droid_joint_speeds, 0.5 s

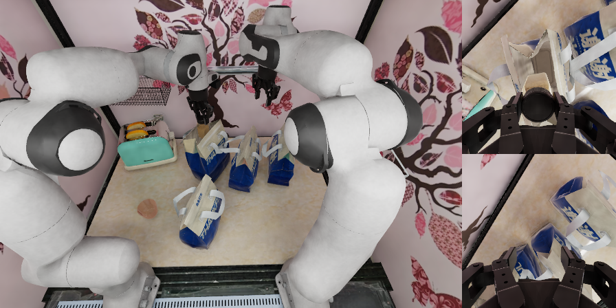R joints 34 11 -28 -94 8 103 14, 604 -201 370, -2 5 -100, -82 -58 -1, 58. L joints -2 10 -24 -102 3 109 -30, 546 58 322, -3 0 -100, -66 -75 2, 39. Camera -133 -54 881, 65 -1 -76, -2 -100 -1

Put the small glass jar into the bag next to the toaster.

[0.00, 0.00, 0.00, 0.00, 0.00, 0.00, 0.00, 0.32, -0.01, 0.01, 0.00, -0.04, 0.01, 0.06, -0.01, 1.00]
